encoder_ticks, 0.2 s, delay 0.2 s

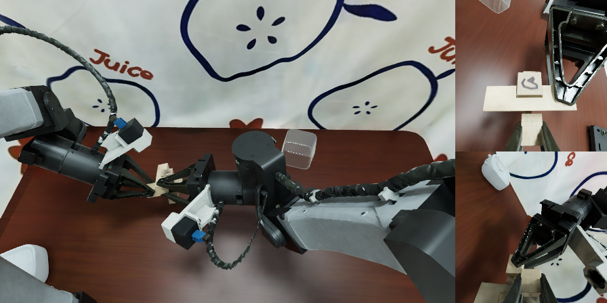R joints 42 103 38 49 -45 -77, 237 140 131, 4 98 -20, 43 16 89, 19. L joints 19 104 63 -79 48 96, 244 182 104, -8 -81 -58, -87 -22 43, 19. Camera 56 2 552, 52 7 -85, 8 -100 -4
2522,3220,2480,2603,1540,1175,19,2263,3230,2768,1146,2593,3140,19

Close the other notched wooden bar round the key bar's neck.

2520,3217,2481,2584,1538,1167,0,2262,3232,2768,1146,2593,3141,0
